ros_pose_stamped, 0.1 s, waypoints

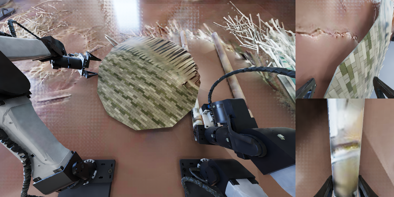R 133 -236 34, 15 -7 -99, -8 -100 6, 40. L 516 309 48, 46 -59 -66, 45 -49 75, 93. Camera 103 -1 451, 44 0 -90, 0 -100 0
right_pose: {position: {x: 0.1328, y: -0.2363, z: 0.0344}, orientation: {x: 0.996, y: -0.037, z: 0.078, w: 0.031}}
right_gripper: {position: 0.0402}
left_pose: {position: {x: 0.5157, y: 0.3092, z: 0.0478}, orientation: {x: 0.854, y: 0.321, z: 0.122, w: 0.391}}
left_gripper: {position: 0.0932}

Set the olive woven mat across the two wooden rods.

right_pose: {position: {x: 0.1303, y: -0.2282, z: 0.0313}, orientation: {x: 0.997, y: -0.042, z: 0.066, w: 0.007}}
right_gripper: {position: 0.0000}
left_pose: {position: {x: 0.5159, y: 0.3097, z: 0.0493}, orientation: {x: 0.854, y: 0.322, z: 0.125, w: 0.390}}
